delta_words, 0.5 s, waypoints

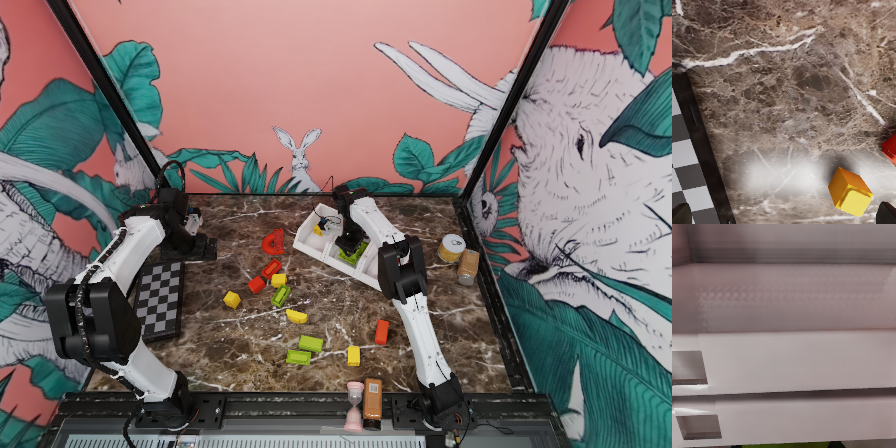R 55 838 571, 0 100 1, 51 -1 86, 31. L -384 735 476, -1 98 22, 100 0 3, 91. Camera 887, 1 77 63, 100 -1 0

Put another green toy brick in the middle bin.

R left 5 down 24 near 7 tipnear 2 ccw 1 tipright 1 open 16 L right 0
